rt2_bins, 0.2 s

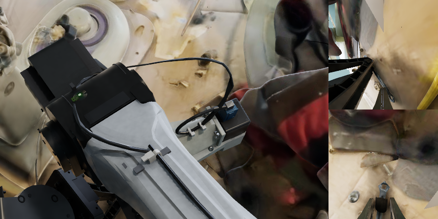R 274 34 14, 20 -20 -96, -65 -76 2, 25. L 241 72 13, 68 -41 -61, -55 27 -79, 0. Camera 62 -56 808, 34 14 -93, 39 -92 0

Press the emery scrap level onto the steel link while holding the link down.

0 128 128 131 128 128 128 187 128 128 128 128 128 128 255
